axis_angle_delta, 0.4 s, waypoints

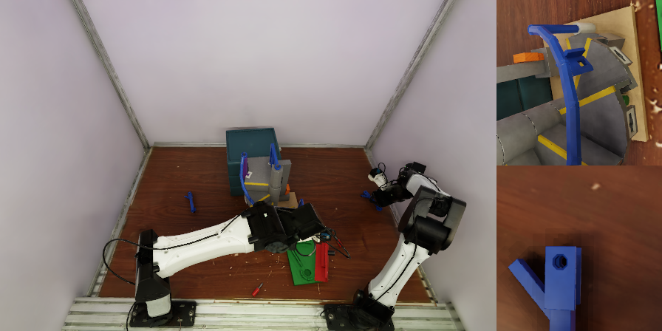R 427 -497 31, 38 12 -92, 38 -92 4, 36. L 202 -73 247, 58 -25 -77, -79 6 -61, 31. Camera -110 35 874, 64 1 -77, 2 -100 0

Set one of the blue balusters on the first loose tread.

right position: 0.1 0.9 -0.9; rotation: 0.97 0.23 -0.04 1.3; gripper: 3.6
left position: 0.0 0.0 0.0; gripper: 3.2
